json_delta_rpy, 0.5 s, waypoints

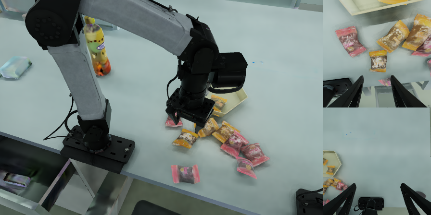R 271 -353 307, 45 1 -89, 2 -100 0, 95. L 95 81 78, -1 2 -100, -20 -98 -2, 58. Camera -279 25 551, 64 22 -73, 32 -95 -1

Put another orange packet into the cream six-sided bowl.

{"right": {"position": {"x": 0.0, "y": 0.0, "z": 0.1}}, "left": {"position": {"x": 2.1, "y": -4.0, "z": -22.3}, "rotation": {"roll": -0.7, "pitch": -0.3, "yaw": 2.4}, "grip": 0.62}}
